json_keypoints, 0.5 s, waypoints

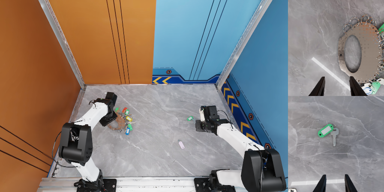R 310 -293 82, 47 -3 -88, -5 -100 1, 32. L 338 289 96, 18 22 -96, 65 -76 -6, 42. Camera -129 53 896, 65 0 -76, -1 -100 -1
{"right": {"points": [254.0, -289.0, 187.4, 311.8, -267.2, 81.3, 309.1, -318.9, 81.9]}, "left": {"points": [317.2, 262.8, 211.5, 358.2, 265.9, 94.6, 318.5, 312.8, 98.1]}}

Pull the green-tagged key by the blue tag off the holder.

{"right": {"points": [255.6, -288.8, 189.6, 315.6, -266.9, 84.7, 312.9, -318.7, 85.2]}, "left": {"points": [316.2, 262.4, 216.2, 359.4, 264.9, 100.0, 318.9, 312.3, 102.7]}}
